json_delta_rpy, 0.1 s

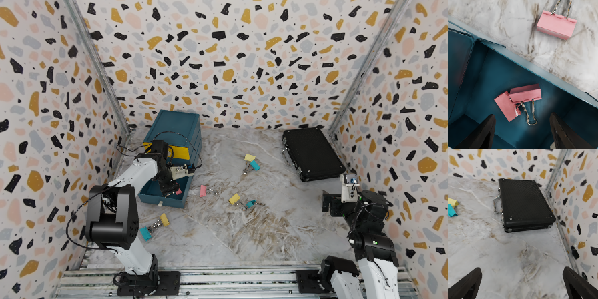R 233 -346 210, 88 -14 -46, -7 -98 16, 89. L 353 260 83, 27 -18 -95, -92 -33 -20, 60. Camera -147 76 874, 66 -3 -75, -1 -100 3

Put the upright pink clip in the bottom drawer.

{"left": {"position": {"x": -5.9, "y": -12.6, "z": 4.8}, "rotation": {"roll": 0.2, "pitch": 0.7, "yaw": -1.6}}}
